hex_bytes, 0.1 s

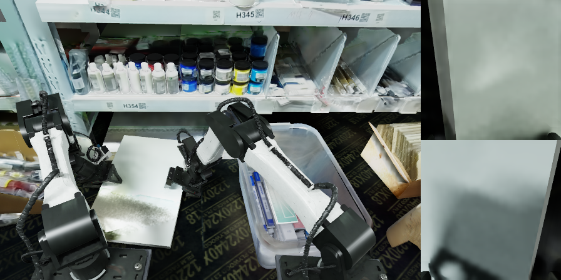R -93 806 599, -48 87 13, 87 49 -5, 83. L -339 808 623, 53 83 16, 85 -51 -14, 83. Camera 844, 2 68 73, 100 -3 0

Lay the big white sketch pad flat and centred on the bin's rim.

80080080080080080020A7EA7FB80C7CF81E7F222C
